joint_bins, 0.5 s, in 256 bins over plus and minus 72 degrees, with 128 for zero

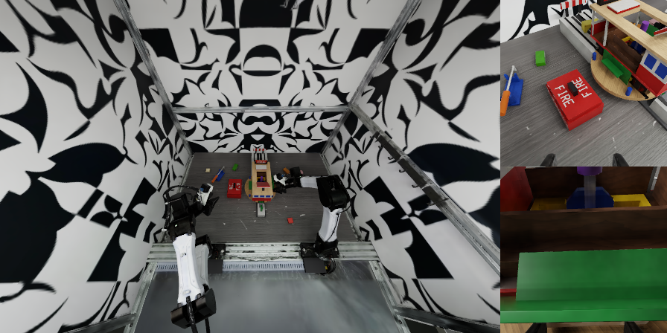R joints 12 118 64 -8 -66 -59, 366 -77 74, 0 93 -36, 100 -1 -2, 50. L joints 21 33 41 -47 45 31, 212 255 242, 74 -49 -46, -55 -84 0, 36. Camera -116 79 904, 62 -1 -78, -1 -100 1

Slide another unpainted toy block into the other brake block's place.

128 128 128 128 128 128 140 128 128 128 128 128 128 103
